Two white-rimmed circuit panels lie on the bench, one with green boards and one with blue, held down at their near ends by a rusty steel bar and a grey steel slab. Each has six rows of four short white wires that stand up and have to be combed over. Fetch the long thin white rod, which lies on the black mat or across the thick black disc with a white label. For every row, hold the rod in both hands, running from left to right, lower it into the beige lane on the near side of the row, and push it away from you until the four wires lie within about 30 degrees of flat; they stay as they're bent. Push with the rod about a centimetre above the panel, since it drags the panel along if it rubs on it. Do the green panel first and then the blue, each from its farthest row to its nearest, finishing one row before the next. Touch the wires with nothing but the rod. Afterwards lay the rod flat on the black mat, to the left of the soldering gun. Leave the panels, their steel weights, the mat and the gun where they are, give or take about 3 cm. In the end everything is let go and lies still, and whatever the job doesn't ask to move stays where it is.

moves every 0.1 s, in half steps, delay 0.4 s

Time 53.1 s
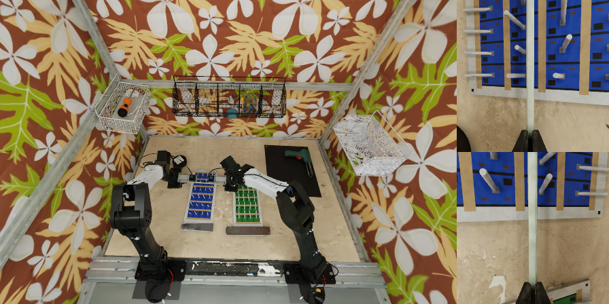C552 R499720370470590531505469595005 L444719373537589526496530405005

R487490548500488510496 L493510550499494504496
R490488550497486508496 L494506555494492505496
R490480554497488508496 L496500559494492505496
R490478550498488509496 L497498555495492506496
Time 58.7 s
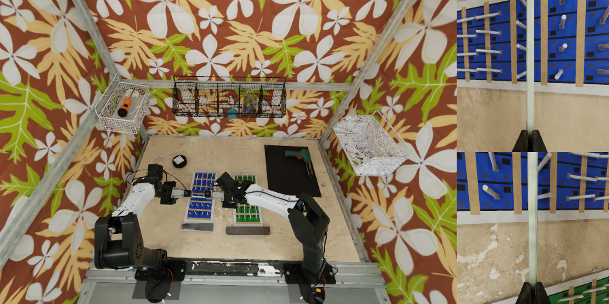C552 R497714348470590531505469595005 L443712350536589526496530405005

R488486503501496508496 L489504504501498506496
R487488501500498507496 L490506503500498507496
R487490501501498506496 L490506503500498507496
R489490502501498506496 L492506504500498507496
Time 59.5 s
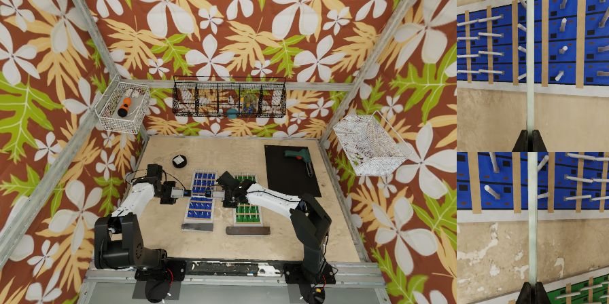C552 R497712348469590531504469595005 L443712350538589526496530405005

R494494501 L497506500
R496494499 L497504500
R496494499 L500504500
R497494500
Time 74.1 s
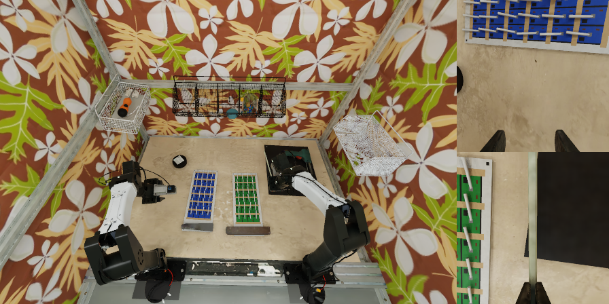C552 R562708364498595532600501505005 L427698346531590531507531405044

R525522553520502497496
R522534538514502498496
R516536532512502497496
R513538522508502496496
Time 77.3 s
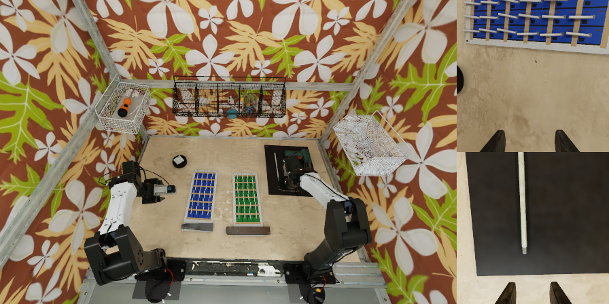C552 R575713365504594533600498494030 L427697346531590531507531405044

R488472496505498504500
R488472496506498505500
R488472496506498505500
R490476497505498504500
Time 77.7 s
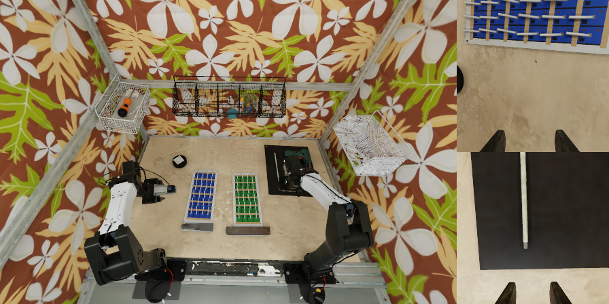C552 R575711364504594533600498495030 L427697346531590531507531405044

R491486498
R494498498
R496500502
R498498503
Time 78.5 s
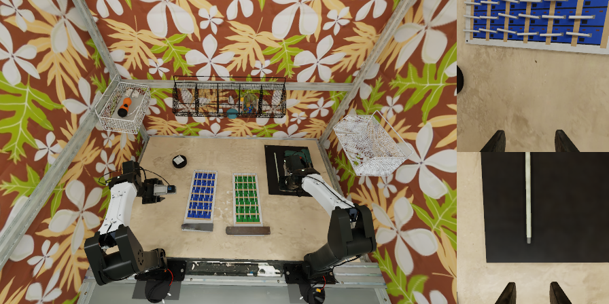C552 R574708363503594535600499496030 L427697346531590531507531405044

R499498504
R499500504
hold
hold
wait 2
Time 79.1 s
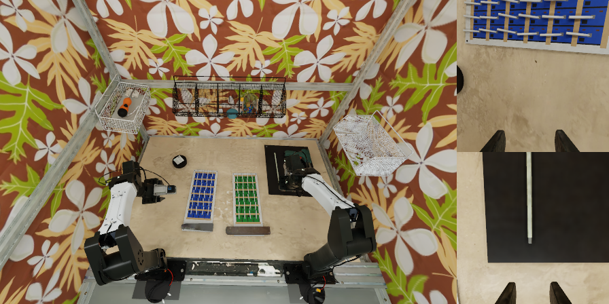C552 R573708363502594535600499496030 L427697346531590531507531405044

hold
hold
hold
hold
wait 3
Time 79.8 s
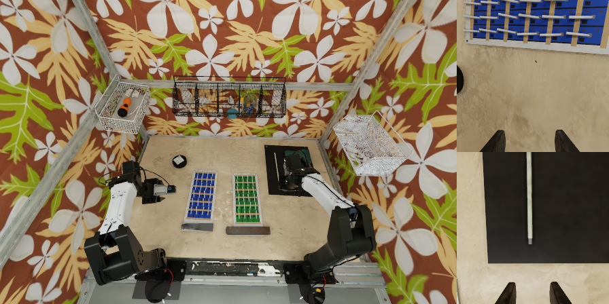C552 R573708364502594535600499496030 L427697346531590531507531405044

hold
hold
hold
hold
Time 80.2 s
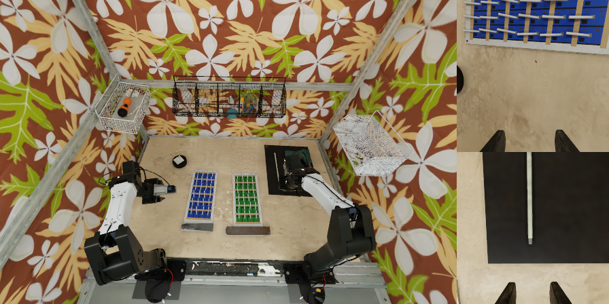C552 R573708364502594535600499496030 L427697346531590531507531405044

done
